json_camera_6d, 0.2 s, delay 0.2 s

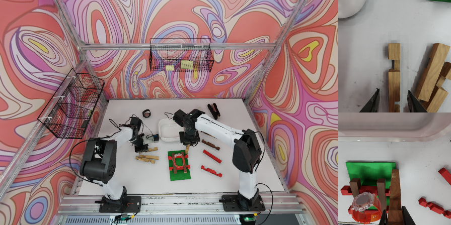R 109 180 841, 0 65 76, 100 -6 6, 16. L -139 218 912, 33 54 77, 19 76 -62, 33. Camera 885, 0 -64 -77
{"right": {"position": [0.109, 0.180, 0.841], "rotation": [-0.086, -0.761, 0.643, 0.996, -0.065, 0.056], "gripper": 0.016}, "left": {"position": [-0.139, 0.218, 0.912], "rotation": [0.923, -0.354, -0.150, 0.192, 0.763, -0.617], "gripper": 0.033}}

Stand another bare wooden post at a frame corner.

{"right": {"position": [0.103, 0.193, 0.835], "rotation": [-0.088, -0.763, 0.640, 0.996, -0.064, 0.060], "gripper": 0.000}, "left": {"position": [-0.131, 0.224, 0.928], "rotation": [0.922, -0.356, -0.149, 0.193, 0.761, -0.620], "gripper": 0.034}}
